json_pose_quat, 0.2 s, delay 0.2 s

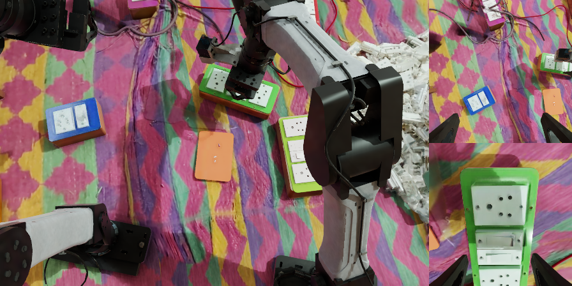R 387 3 65, 2 14 -99, 99 -17 -1, 73. L 279 277 323, 50 1 -87, 0 -100 -1, 94. Camera 12 -6 704, 32 6 -94, 19 -98 0
{"right": {"position": [0.387, 0.003, 0.065], "rotation": [0.050, -0.762, -0.643, -0.052], "gripper": 0.073}, "left": {"position": [0.279, 0.277, 0.323], "rotation": [0.005, -0.966, 0.000, -0.258], "gripper": 0.094}}

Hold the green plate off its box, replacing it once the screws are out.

{"right": {"position": [0.386, 0.004, 0.066], "rotation": [0.051, -0.761, -0.644, -0.056]}, "left": {"position": [0.278, 0.276, 0.323], "gripper": 0.095}}
